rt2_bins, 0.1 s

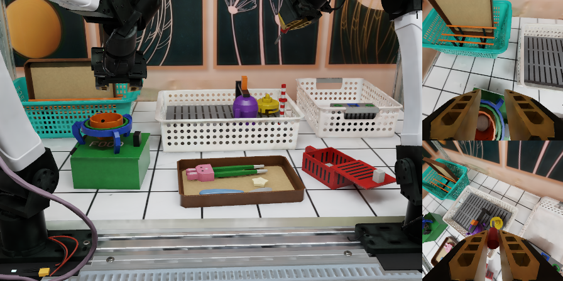R 478 -171 272, 51 47 -72, 54 -82 -16, 14. L 322 204 170, 67 17 -72, 18 -98 -7, 33. Camera -572 51 403, 93 -4 -37, -4 -100 0

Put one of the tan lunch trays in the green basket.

0 128 128 128 128 128 128 255 107 120 124 125 126 133 162
